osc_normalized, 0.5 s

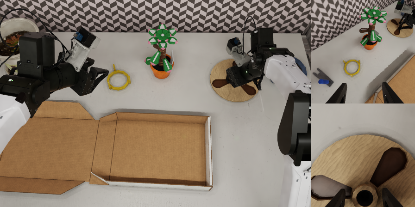R 533 -272 22, 36 18 -92, 43 -90 0, 52. L 424 153 229, 60 -54 -59, -67 -75 1, 52. Camera -1 -5 851, 46 1 -89, 1 -100 0

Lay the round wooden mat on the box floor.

[0.001, 0.007, 0.019, -0.003, -0.001, 0.011, 0.58, 0.000, 0.000, 0.000, 0.000, 0.000, 0.000, -0.12]
